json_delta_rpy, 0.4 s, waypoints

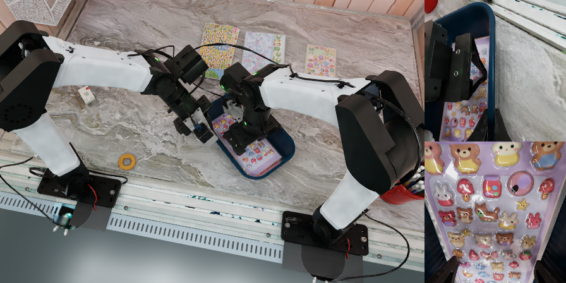R 193 -99 26, -3 -2 -100, 72 -70 -1, 84. L 177 -4 61, -24 -66 -71, -67 65 -37, 8. Camera -145 -60 725, 42 8 -91, 18 -98 0

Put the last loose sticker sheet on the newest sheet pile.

{"right": {"position": {"x": 1.8, "y": -2.6, "z": -3.8}, "rotation": {"roll": -2.9, "pitch": -3.9, "yaw": -0.1}, "grip": 0.91}, "left": {"position": {"x": 6.5, "y": 2.8, "z": -3.8}, "rotation": {"roll": 1.0, "pitch": -1.1, "yaw": 1.0}, "grip": 0.00}}
